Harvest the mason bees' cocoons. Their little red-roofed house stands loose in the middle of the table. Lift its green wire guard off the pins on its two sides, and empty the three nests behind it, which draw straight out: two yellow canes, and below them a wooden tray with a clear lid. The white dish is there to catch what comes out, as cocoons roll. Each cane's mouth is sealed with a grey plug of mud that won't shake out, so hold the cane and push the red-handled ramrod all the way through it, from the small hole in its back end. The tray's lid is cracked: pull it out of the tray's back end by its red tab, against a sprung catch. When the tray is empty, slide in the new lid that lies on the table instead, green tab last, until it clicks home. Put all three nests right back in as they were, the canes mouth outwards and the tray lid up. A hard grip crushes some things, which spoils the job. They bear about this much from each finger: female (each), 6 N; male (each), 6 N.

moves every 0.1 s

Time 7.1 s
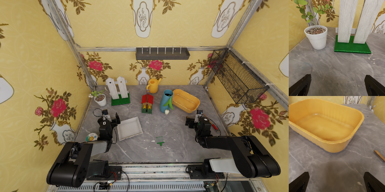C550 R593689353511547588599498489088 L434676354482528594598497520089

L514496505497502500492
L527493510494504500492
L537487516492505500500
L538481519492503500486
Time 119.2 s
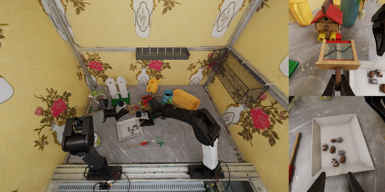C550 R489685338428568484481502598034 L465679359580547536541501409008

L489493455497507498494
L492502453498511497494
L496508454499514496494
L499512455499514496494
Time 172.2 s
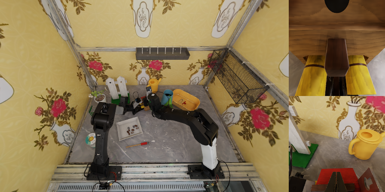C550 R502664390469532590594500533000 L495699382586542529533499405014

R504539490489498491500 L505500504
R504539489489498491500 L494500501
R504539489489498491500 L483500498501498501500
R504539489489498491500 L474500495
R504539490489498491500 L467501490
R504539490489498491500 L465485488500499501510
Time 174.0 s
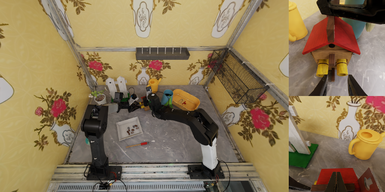C550 R502664390469532590594500533000 L488683378586542528532497405032

R504539489489498491500 L497492508503498501500
R504539490489498491500 L496493507503498501500
R505539490489498491500 L496493507503498501500
R504539490489498491500 L496495506502498501500
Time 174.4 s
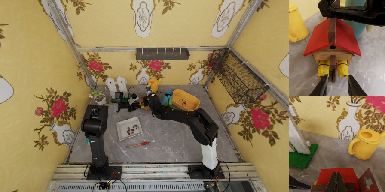C550 R502664390469532590594500533000 L488683379586542528532498405032

R504539489489498491500 L496495506502498501500
R504538489489498491500 L497495504
R504538489489498491500 L498496502
R504539490489498491500 L499497501
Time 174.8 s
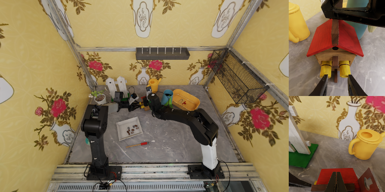C550 R502664390469532590594500533000 L488682380586543529533499406032

R504539490489498491500 L500496500
R504539490489498491500 L500496500
R504539489489498491500 L500496500
R504539489489498491500 L500496500
R504539490489498491500 L500496500
R504539490489498491500 L500496500
R504539490489498491500 L500497500
R504539489489498491500 L500497500
R504539490489498491500 L500497500
R504539490489498491500 L500498500
R504539490489498491500
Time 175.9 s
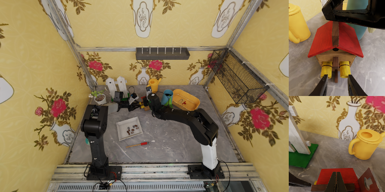C550 R502664390469532590594500533000 L488682380585543530533500406032

R504539489489498491500
R504539489489498491500
R504539490489498491500
R504539490489498491500 L502499504
R504539490489498491500 L505498508500499500500
R504539489489498491500 L508498510
R504539490489498491500 L509502508
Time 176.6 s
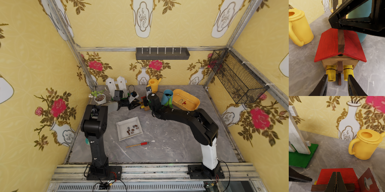C550 R502664390469532590594500533000 L488679382585542531534501406032

R504539490489498491500 L509507506
R504539490489498491500 L510510503
R504539489489498491500 L510512502
R504539489489498491500 L510513501
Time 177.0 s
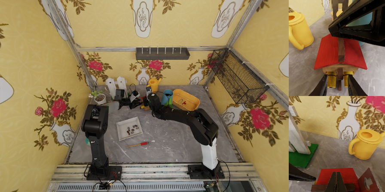C550 R502664390469532590594500533000 L491677383585541532534502406032

R504539490489498491500 L509514501
R505539490489498491500 L506514501
R504539490489498491500 L503514501
R504539489489498491500 L502515501
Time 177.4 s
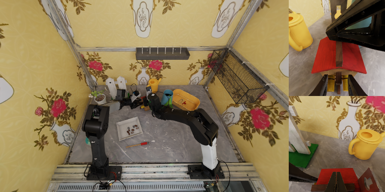C550 R502664390469532590594500533000 L493677383585541532534502406032

R504539489489498491500 L502515501
R504539490489498491500 L502514500
R504539490489498491500 L501513500
R504539490489498491500 L501507500
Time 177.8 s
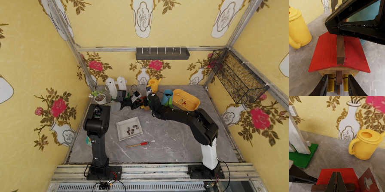C550 R502664390469532590594500533000 L493681383585543531535500406032

R504539490489498491500 L500502500
R504539490489498491500
R504539490489498491500
R504539489489498491500
R504539489489498491500 L500499500501500499468
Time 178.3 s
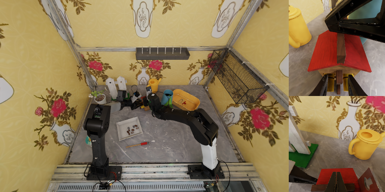C550 R502664390469532590594500533000 L493681383585543531535500406023

R504539489489498491500 L500499500501500499468
R504539490489498491500 L500500500500500500487
R505539490489498491500 L500500500501500500492
R504539490489498491500 L500500500501499500492
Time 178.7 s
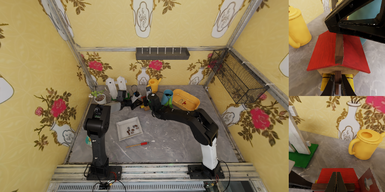C550 R502664390469532590594500533000 L493681383585542531535500406010

R504539489489498491500 L500500500501500500492
R504539489489498491500 L497501501500499500492
R504538489489498491500 L494502501500498500492
R504539490489498491500 L488503499
R505539490489498491500 L482503496499498501492
R505539490489498491500 L477503493
R505539489489498490500 L472504490
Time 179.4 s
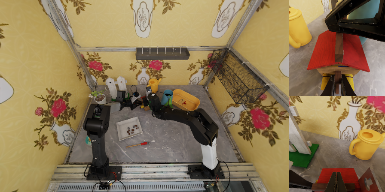C550 R501664390468532589594500534000 L492681383586541531534500406010

R505539490489498490500 L468504489498498502492
R506539490489499490500 L469503489498498502492
R507539490489499490500 L472503490498498503492
R507539490489499490500 L477503492498498503492
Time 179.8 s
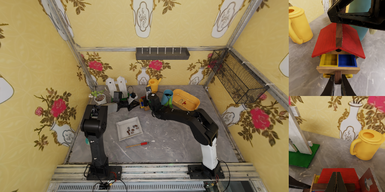C550 R501664390467532589594500534000 L487681381586540531534500406010

R507539490489499490500 L479503492498498503492
R507539490489499490500 L479502492498497503492
R507539490489499490500 L479502492498497503492
R507539490489499490500 L481502493498497503492
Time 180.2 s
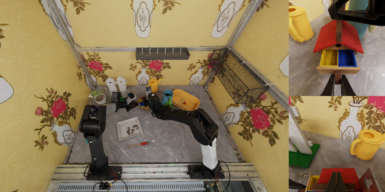C550 R501664390467532589594500535000 L484681380586540531534500406010

R507539490489499490500 L485501494498498503492
R507539490489499490500 L489500494498499503492
R507540490489499490500 L492499494499500502492
R507539490489499490500 L493499494
R507539490489499490500 L492499494
R508539490489499490500 L492499494
R507539490489499490500 L492499494
R507539490489499490500 L492499494
R507539490489499490500 L492499494
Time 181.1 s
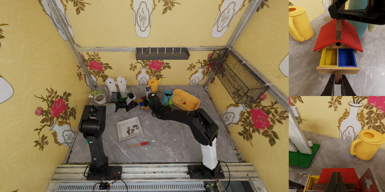C550 R501664390467532589594500534000 L483681380586540531534500406010

R507539490489499490500 L493499494
R507539490489499490500 L495500495
R506539490489499490500 L498500496
R506539490489499490500 L500500497
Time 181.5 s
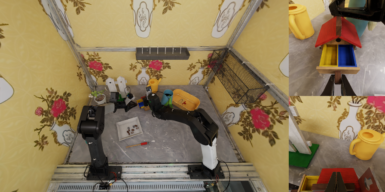C550 R501664390468532589594500534000 L481681379585542532535500406010

R506539489489499490500 L502500498
R506539490489499490500 L502500498
R506539490489499490500 L502500499
R506539490489499490500 L502500499
R506539490489499490500 L502500499
R506539490489499490500 L502500499
R506539490489499490500 L502500499
R506539490489499490500 L502500499
R506539490489499490500
R506539490489499490500
R506539490489499490500
R506539490489499490500 L501500499500500500514
R506539490489499490500 L501500499500500500514
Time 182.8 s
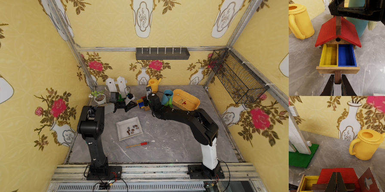C550 R502664390468532589594500534000 L481681378585542531534500406017

R506539490489499490500 L500500500499500500511
R506539490489499490500 L500497503
R506539490489499490500 L500495504
R506538490489499490500 L501495505
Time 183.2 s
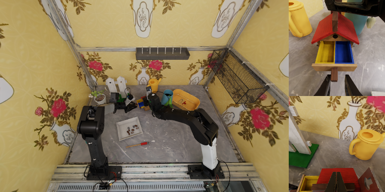C550 R502664390468532589594500534000 L481682377585543530534499406022

R506539490489499490500 L491491501
R506539490489499490500 L482487497
R506539490489499490500 L477485483501503503500
R506538490489499490500 L474485471500507507500
R506539490489499490500 L486494459499511510500
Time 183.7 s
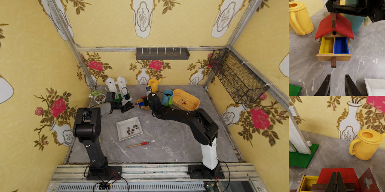C550 R502664390468532589594500534000 L475678373584546529532501405022

R506539490489499490500 L498503451497514512500
R506539490489499490500 L505510454496513511500
R506539490489499490500 L505515452495513513500
R506539490489499490500 L506519448494513515500
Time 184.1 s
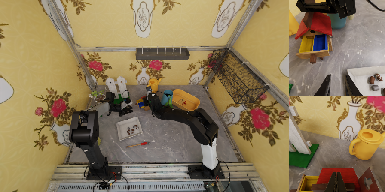C550 R502664390468532589594500534000 L476677362582554519520504402022

R506539490489499490500 L504518451494511514500
R506539490489499490500 L503516449495511515500
R506539490489499490500 L501515448495511515500
R506539490489499490500 L500514452495511515500
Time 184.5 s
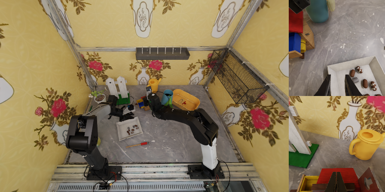C550 R502664390468532589594500534000 L478679348577563509508504400022

R506539490489499490500 L498516455494511515500
R506539490489499490500 L496519459494510514500
R507539490489499490500 L495521460493509513500
R506539490489499490500 L495519464494507512500
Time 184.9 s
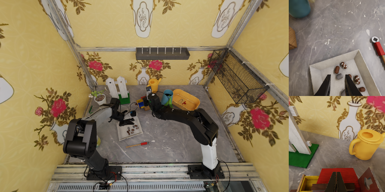C550 R502664390468532589594500534000 L479681339571571501498503400022

R506539490489499490500 L495519474495505509500
R506539490489499490500 L495519482496504507500
R506539490489499490500 L495520488496502506500
R506539490489499490500 L496520490496502505500
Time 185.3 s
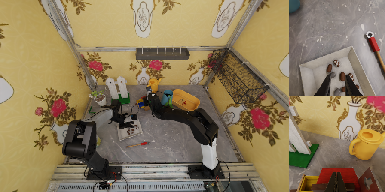C550 R502664390468532589594500534000 L478684334567575497494502400022

R506539490489499490500 L497521490496502504500
R506539490489499490500 L497521491496502504500
R507539490489499490500 L497523492496502504500
R506539490489499490500 L498522492496501504500
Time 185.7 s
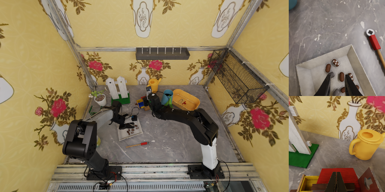C550 R502664390468532589594500534000 L478686334566575497493502400022

R506539490489499490500 L498519492495501503500
R506539490489499490500 L497516492495501503500
R506539490489499490500 L497514493495500503500
R506539490489499490500 L497514493495500503500
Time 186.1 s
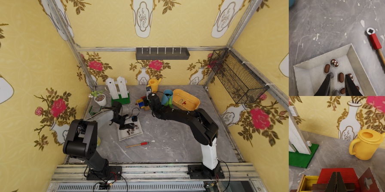C550 R502664390468532589594500534000 L478687333565576497492502400022

R506539490489499490500 L497514493495500503500
R506539490489499490500 L498512493495500503500
R506539490489499490500 L498508495497500502500
R506539490489499490500 L499503497
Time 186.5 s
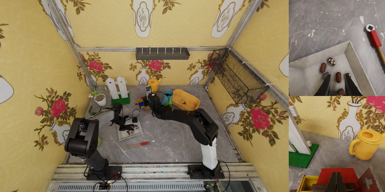C550 R502664390468532589594500534000 L477691332564577494492499400022

R506539490489499490500
R506539490489499490500
R506539490489499490500
R506539490489499490500
R506539490489499490500 L501505501
R507539490489499490500 L501510501
R507539490489499490500 L501511501
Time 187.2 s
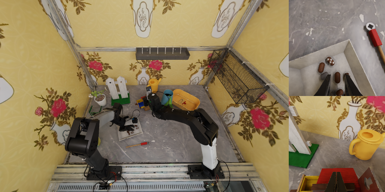C550 R502664390468532589594500534000 L477692331563577493492498400022

R506539490489499490500 L501511502
R506539490489499490500 L501509503
R506539490489499490500 L502509504
R506539490489499490500 L501509503
